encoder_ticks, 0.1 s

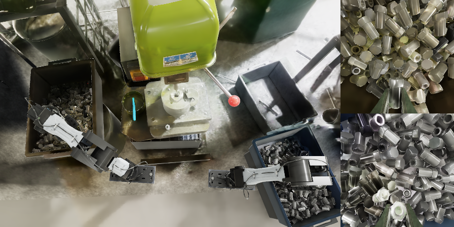R joints -85 119 45 -1 2 2, 21 -569 -94, -2 -27 -96, -100 -4 3, 22. L joints 62 95 77 -67 6 14, 163 500 129, 14 3 -99, 73 -67 8, 17. Camera -93 14 1183, 32 5 -95, 6 -100 -3
1079,3400,2565,2036,2076,2066,22,2751,3125,2919,1289,2117,2207,17

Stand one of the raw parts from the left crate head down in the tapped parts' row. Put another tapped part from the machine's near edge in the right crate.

1079,3411,2549,2045,2054,2055,16,2751,3125,2919,1289,2117,2207,13
